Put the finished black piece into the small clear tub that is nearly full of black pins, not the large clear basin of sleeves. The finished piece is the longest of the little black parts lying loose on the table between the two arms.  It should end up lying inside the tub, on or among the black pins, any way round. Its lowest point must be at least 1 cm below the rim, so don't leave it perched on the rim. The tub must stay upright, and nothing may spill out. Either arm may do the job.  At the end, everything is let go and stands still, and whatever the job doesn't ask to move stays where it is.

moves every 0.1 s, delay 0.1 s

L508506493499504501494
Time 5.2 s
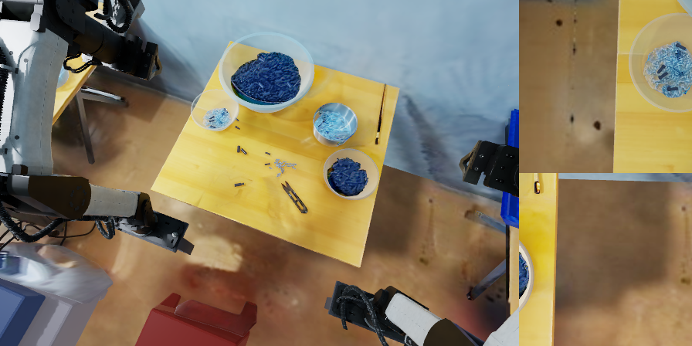C568 R605623297513589544595502468094 L438625359514589544595501468094

L515512485498509502494
L523519477498513503487
L526517473500516504490
L523512476502515503495
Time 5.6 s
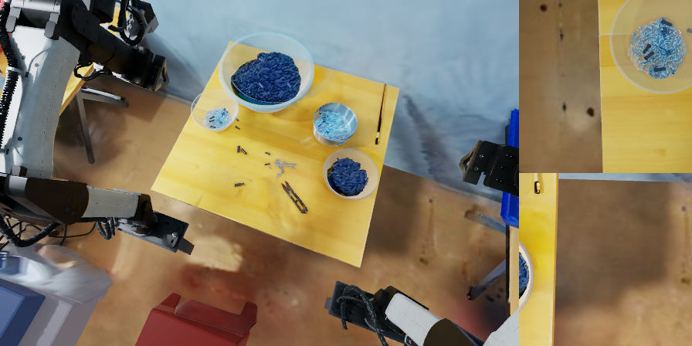C568 R605623297513589544595502468094 L445632352517592536591500458080

L522512478502515504490
L523516479502515504490
L522516480502515504494
L522517480502515504490
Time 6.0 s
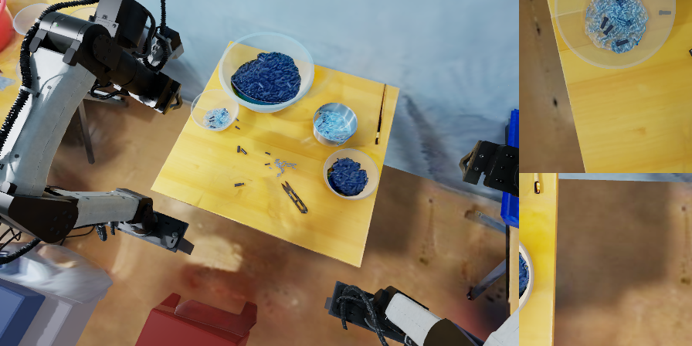C568 R605623297513589544595502468094 L453639344519593530582501443070

L522517481502515503490
L521517482502514503495
L521518481501514503490
L521519481502514503490
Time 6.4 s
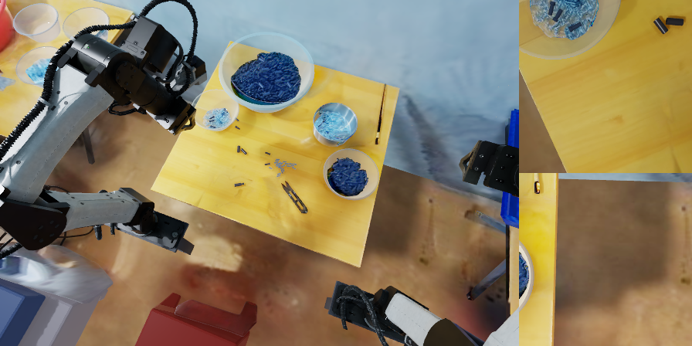C568 R605623297513589544595502468094 L459645337520595524572502431059

L520518482502513502494
L520521482501513502490
L521521483501513501490
L520521484501512501495
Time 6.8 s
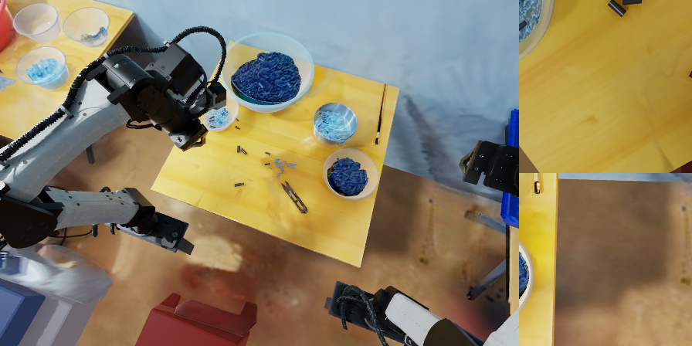C568 R605623297513589544595502468094 L466653330520596518559503419045

L521523485501512501490
L522526485500513501490
L521527486500512502494
L520531487499513503500
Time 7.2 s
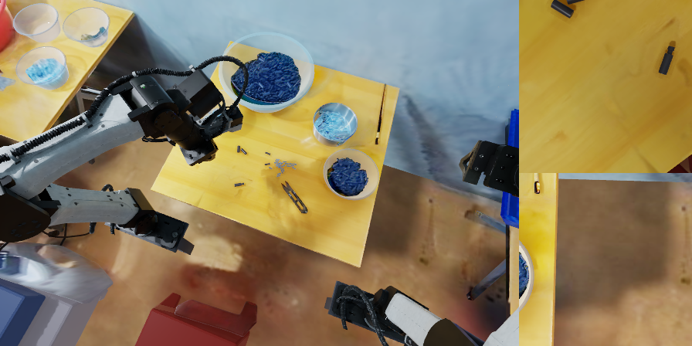C568 R605623297513589544595502468094 L472661323520597513545503411033

L520531488499514502500
L518530489499514502500
L514520493500511500500
L512517495500510500500
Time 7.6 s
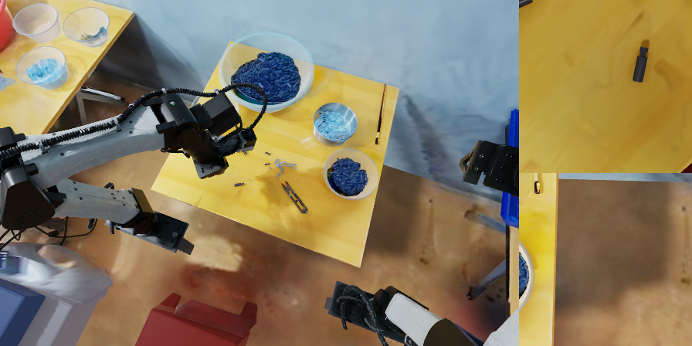C568 R605623297513589544595502468094 L477673319516598508533502405033

L510515495500509499500
L508518493499510500500
L507516493498509501500
L507513494498508500500
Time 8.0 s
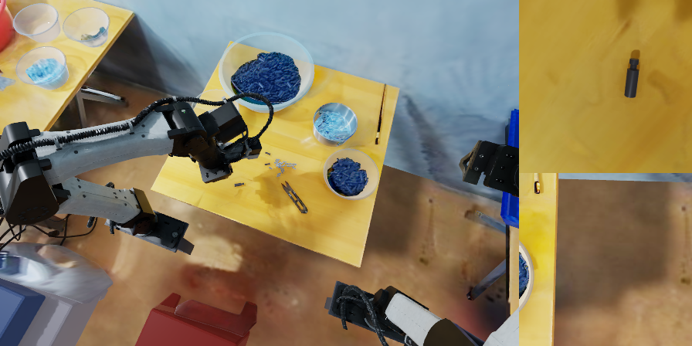C568 R605623297513589544595502468094 L478677318516598507527502404033

L507511494498508500500
L505511493498507500500
L504511493498507500500
L504511493498507500500
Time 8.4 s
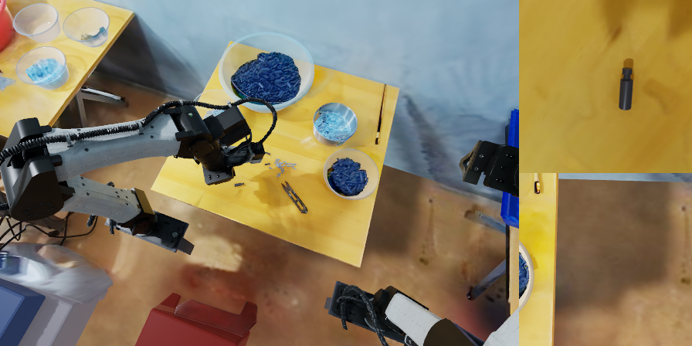C568 R605623297513589544595502468094 L480680318516599505522502403033

L504509493498506500500
L503506494498505500500
L502504494498504500500
L501503495499504500500
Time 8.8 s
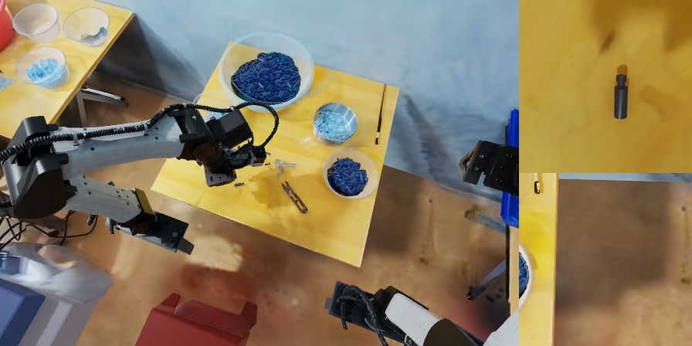C568 R605623297513589544595502468094 L481682317517598505520501402033

L500503494498503501500
L500503494498503501500
L500503495498503501500
L500502495498503501500
L500502495498503501500
L500502495498503501500
L500502495499503501500
L500502495499503500500
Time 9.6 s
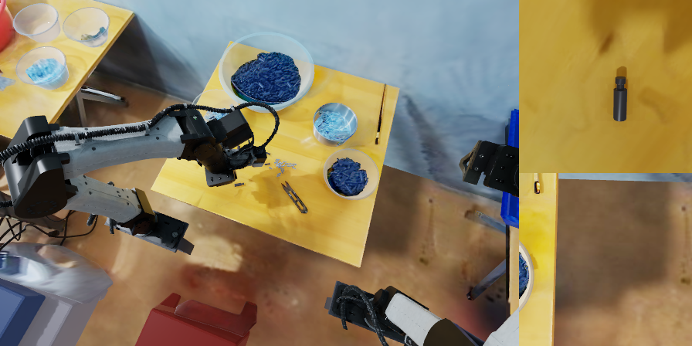C568 R605623297513589544595502468094 L481682317516599505519501402033

L500501495499503500500
L500501495499503500500
L499501495498503501500
L499501495499503500500
L499501495499503500500
L508512495498502501500
L515521496499501500500
L515521496
L512522497
L510519499
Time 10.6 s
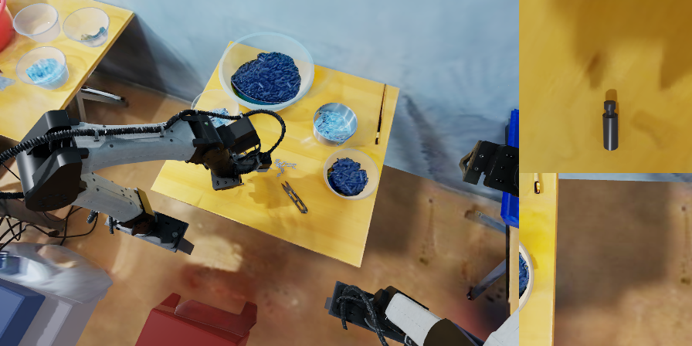C568 R605623297513589544595502468094 L484687316515599503517501401033

L509521499499498499500
L507520499
L506513499
L504510498
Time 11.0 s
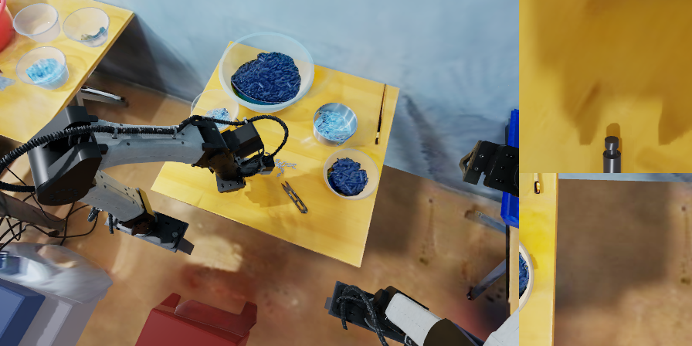C568 R605623297513589544595502468094 L486693317516599503518501402033

L503509497
L501511496
L500512496
L500512496
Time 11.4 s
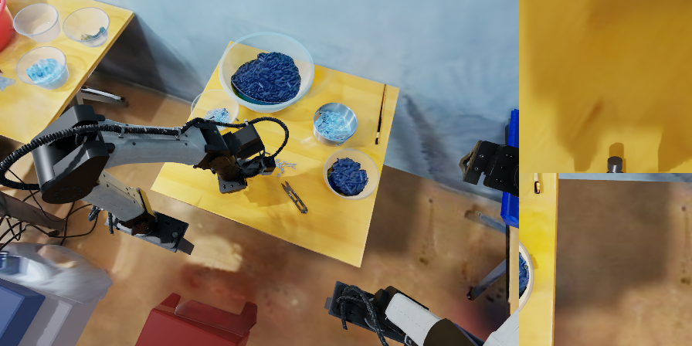C568 R605623297513589544595502468094 L486696317517599504519501402033

L500512496
L500509496
L500506496
L500504496
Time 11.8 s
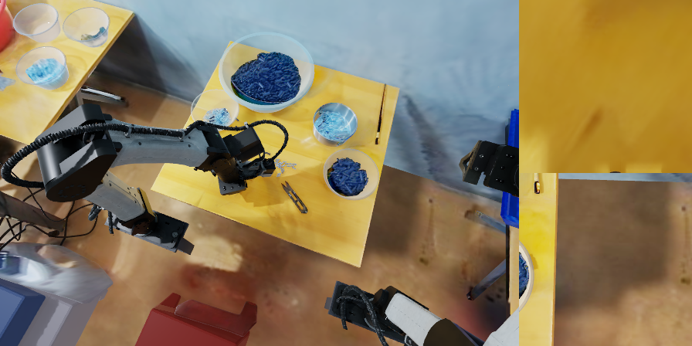C568 R605623297513589544595502468094 L486698317517599504519501402033

L500503496
L499503496
L499503497
L499502497
L499502497
L498502497
L498502497
L498502496
L498502496
L498502497
L499502497
L499502497
L499502497499500501495
L499502497499500501495
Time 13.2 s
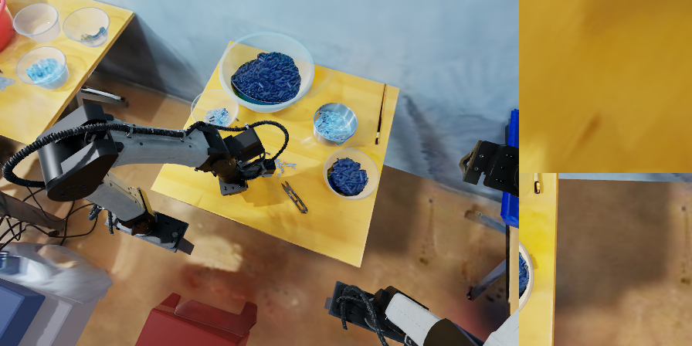C568 R605623297513589544595502468094 L487698317517598504519501402031

L499502497499500501492
L499502497499500501492
L499502497499500501492
L499501497499500501492
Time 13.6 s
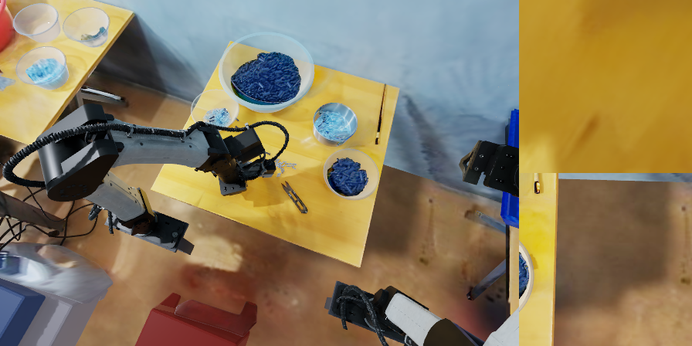C568 R605623297513589544595502468094 L487698317517599504519501402020

L499501498499500501492
L498501497499500501493
L498501497499500501494
L499501497499500501495
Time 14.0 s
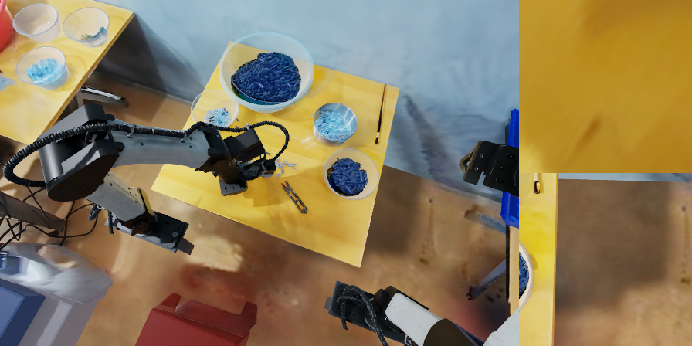C568 R605623297513589544595502468094 L487698317517598505519501402009

L498501497499500501495
L498501497499500501495
L498501497499500501495
L498501497499500501506
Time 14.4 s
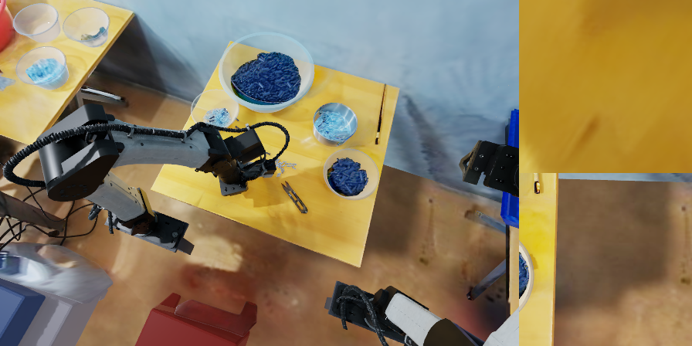C568 R605623297513589544595502468094 L487698317517598505519501402008

L498501498
L498501498
L498501498
L498501498
L498501498
L498501498
L498501498
L498501498
L498501498
L499501498
L499501498
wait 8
L500489499499500499500
L500478499
L504459499500500497500
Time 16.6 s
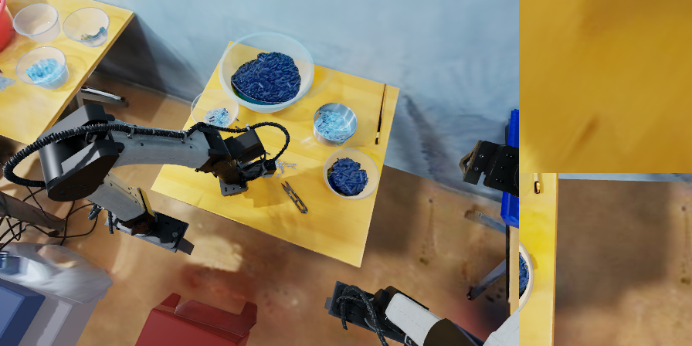C568 R605623297513589544595502468094 L487698316516599504519501402008

L509439501501500495500
L525429505503500492500
L533431506502500493500
L536452504501499495500
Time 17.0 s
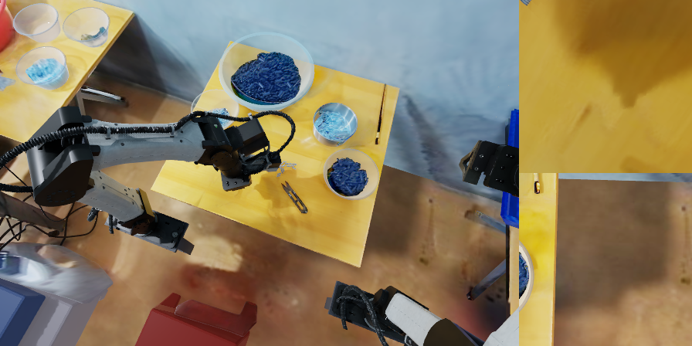C568 R605623297513589544595502468094 L494682317522597505518501402008

L537471503
L532487503500498500500
L536490504501498499500
L541487507502498496500
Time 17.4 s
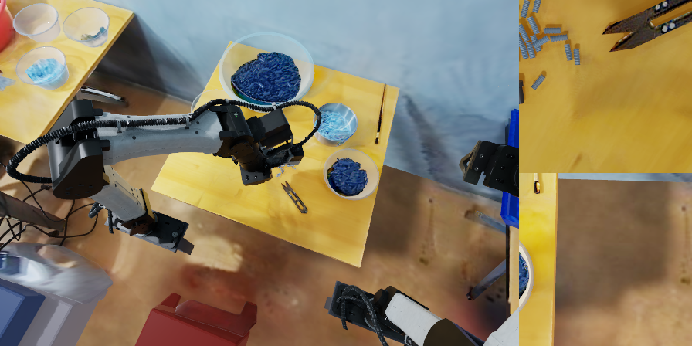C568 R605623297513589544595502468094 L505678316522597503517499402008

L543486509503498494500
L545487510503498494500
L547487511503498494500
L547487511504498494500
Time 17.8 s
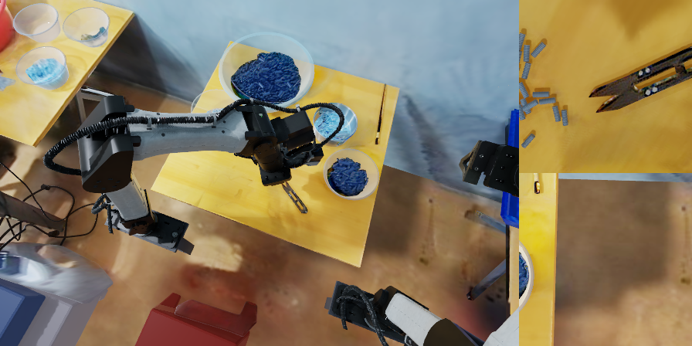C568 R605623297513589544595502468094 L518678316524597503517498401008

L547487511504498494500
L546487511504498494500
L545487512504497494500
L545488512504497494500
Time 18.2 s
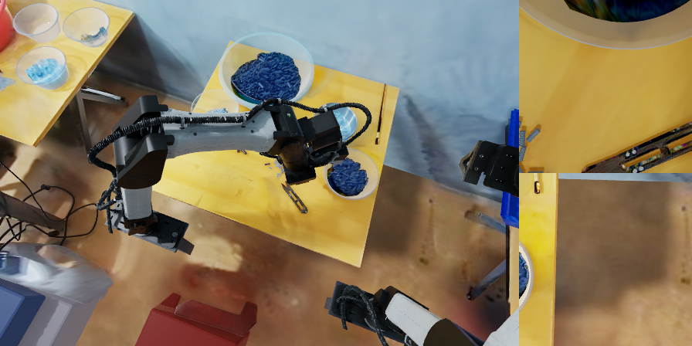C568 R605623297513589544595502468094 L531678316528596503517498401008

L545490512504497495500
L543491511504498495500
L542496511504498496500
L541500511504498496500
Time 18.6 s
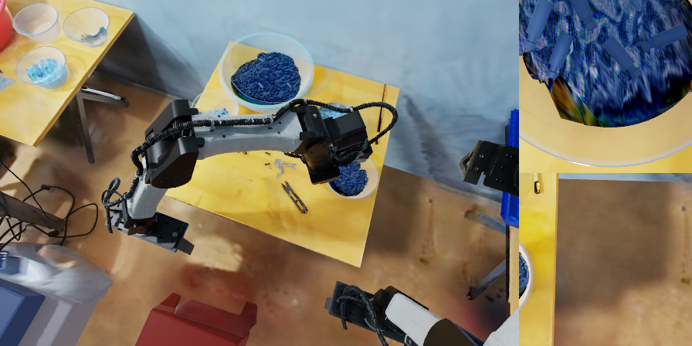C568 R605623297513589544595502468094 L545679317532595503517497402008

L539501512504498496500
L532508512504497496500
L525510512504497496500
L522510512504497496500
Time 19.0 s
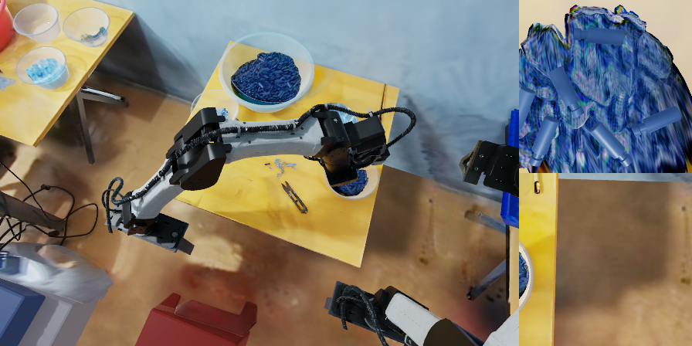C568 R605623297513589544595502468094 L555685317532595503517497402008

L525506513505498494500
L526500514506498492500
L524496514506498491500
L521494514506498491500
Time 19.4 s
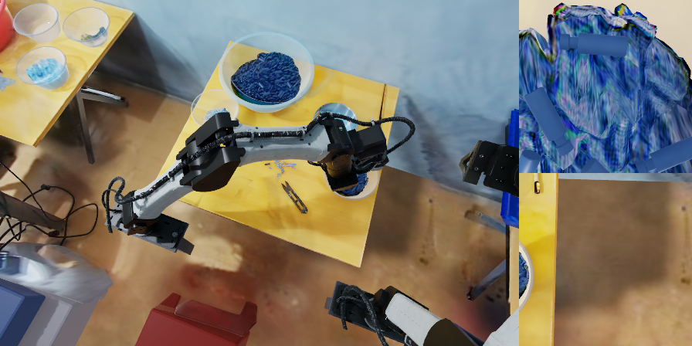C568 R605623297513589544595502468094 L557691317531595502517497402008

L518498514506498492500
L516501514505498493500
L513504513505498495500
L510508512505498496500
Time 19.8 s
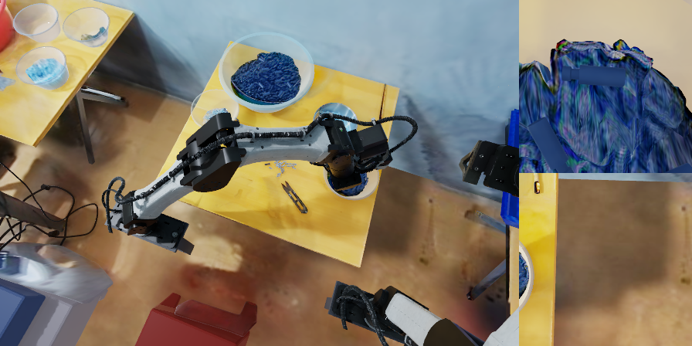C568 R605623297513589544595502468094 L560690317536593503517497402008

L508509512504498497500
L507509511504498497500
L505509511504498498500
L503509511504498499500
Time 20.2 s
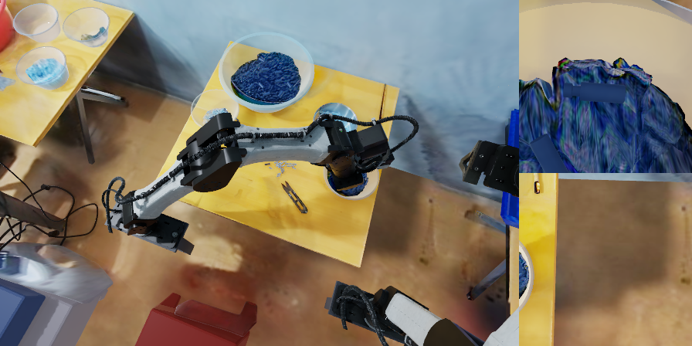C568 R605623297513589544595502468094 L562690318538592504517497402008

L502509510504498500500
L503506511504498499500
L503506511504498499500
L503506511504498499500
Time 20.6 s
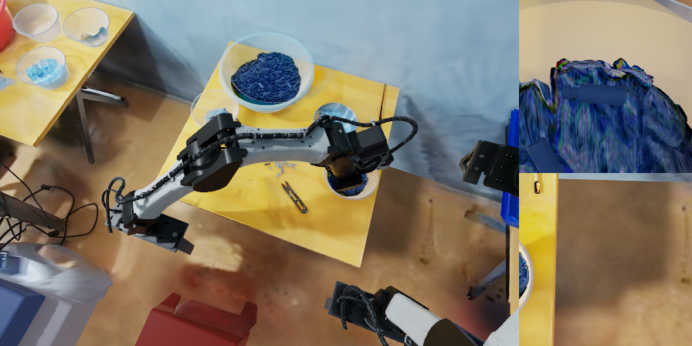C568 R605623297513589544595502468094 L562691318538592504517497402008

L503506511504498499500
L503506511504498500500
L502505510504498500500
L501506509503498500500
L501505509503498500500
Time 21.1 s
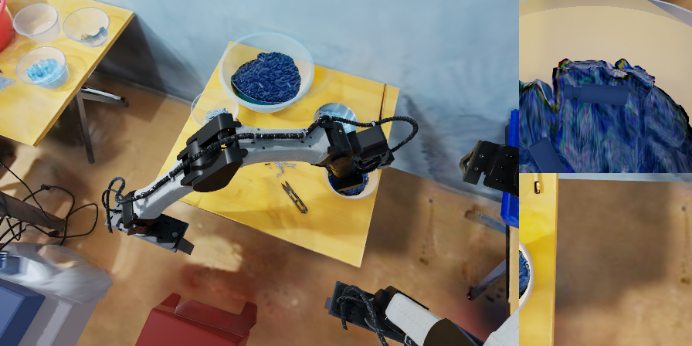C568 R605623297513589544595502468094 L562691318539592505517498402008

L501505509503498500500
L500505508503498501500
L500505508502498501500
L500505508502498501500
L500505508502498501500
L500505508502498501500
L500505508502498501500
L500505508502498501500
L500505507
L500505506
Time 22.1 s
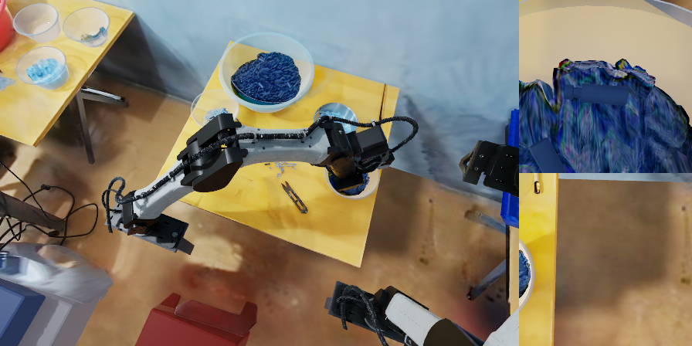C568 R605623297513589544595502468094 L563691318540592506518498402008

L500505504
L499505503
L499505503
L498505502
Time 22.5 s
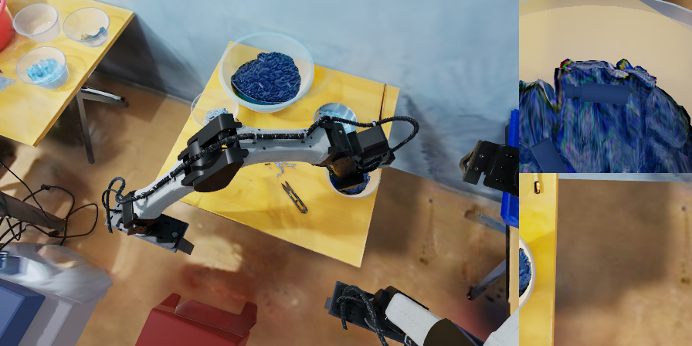C568 R605623297513589544595502468094 L563691319540592506518499402008

L498505502
L498505502
L498505503
L498505502
L498505502
L498505502
L498502502501500501514
L498499502
L498498501500500501509
L498498498
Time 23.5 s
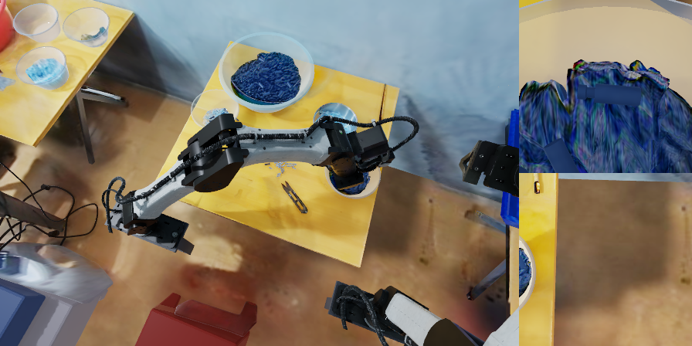C568 R605623297513589544595502468094 L563691320539591509519501402021

L498498498
L499498498
L499498498
L497489497
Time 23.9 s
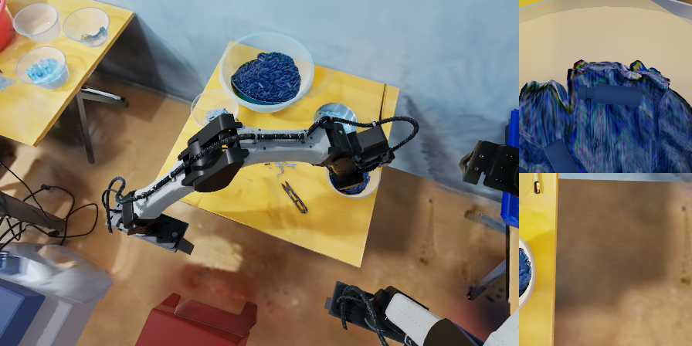C568 R605623297513589544595502468094 L563691320540591509519501402021

L496479497
L492465496
L489450496
L486437495
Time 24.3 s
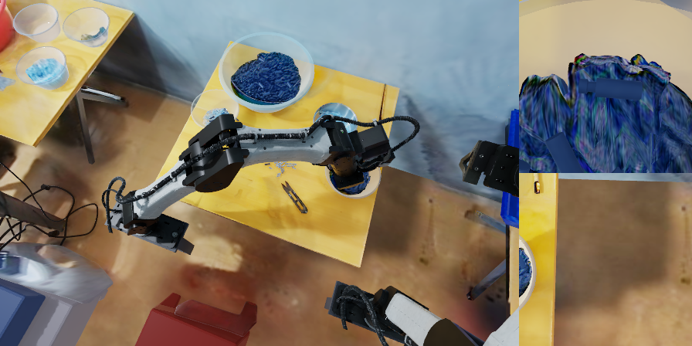C568 R605623297513589544595502468094 L562690320536593509519502402021

L484425494499501497500
L480420494499501496500
L484425495499501494500
L484419495499501492500
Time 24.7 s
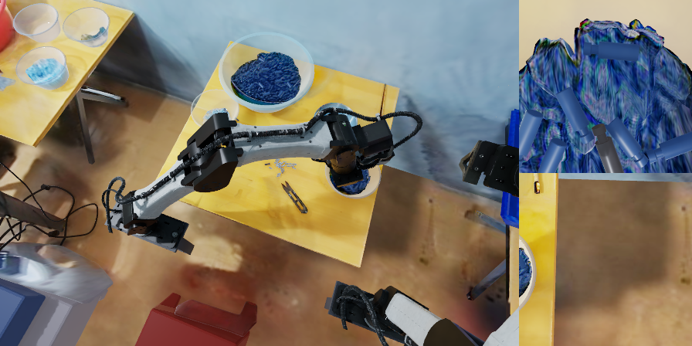C568 R605623297513589544595502468094 L558684319532594508519502402021

L489429495499501492500
L491439496499501493500
L494447497499501492500
L494451497499501492500
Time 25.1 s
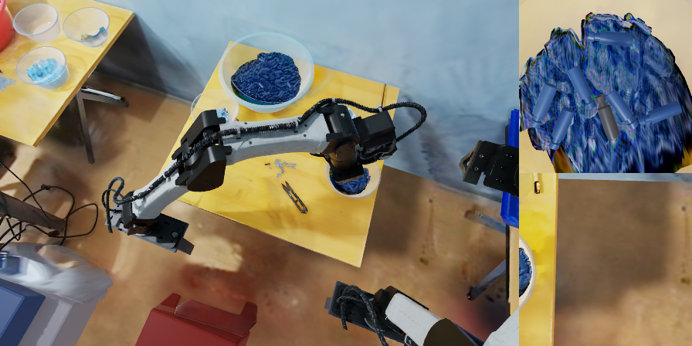C568 R605623297513589544595502468094 L556677319532594508519502402021

L495452497499501492500
L495452497499501492500
L495452497499501492500
L495452497500501492500
L496452497500501492500
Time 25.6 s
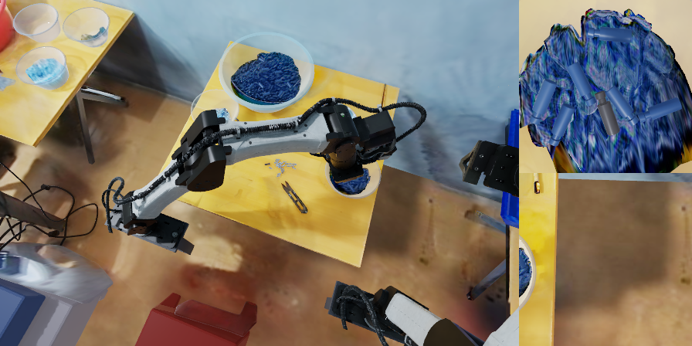C568 R605623297513589544595502468094 L556677319531595508519502402021

L497454498500501491500
L498458498500501492500
L498460498499501492500
L498461498499501492500
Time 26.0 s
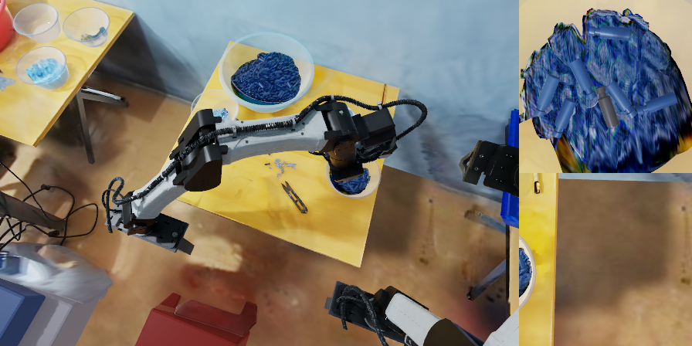C568 R605623297513589544595502468094 L556675319532594508520502402021

L498461498499501492500
L498461498499501493500
L498461498500501493500
L498461498500501492500
L499462498499501492500
L499462498499501492500
